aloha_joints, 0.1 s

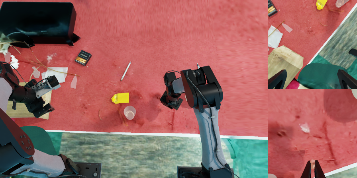R joints 14 154 78 -15 1 43, 348 -161 67, -4 -2 -100, -50 -87 3, 8. L joints 34 100 64 -53 17 87, 271 384 348, 16 -22 -96, -80 -60 1, 91. Camera 50 21 1105, 35 1 -94, 4 -100 0
[0.600, 1.739, 1.119, -0.933, 0.291, 1.525, 0.99, 0.243, 2.692, 1.358, -0.269, 0.011, 0.759, 0.08]

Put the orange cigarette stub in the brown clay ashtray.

[0.600, 1.739, 1.119, -0.933, 0.291, 1.525, 1.00, 0.151, 2.601, 1.353, -0.336, 0.012, 0.613, 0.03]
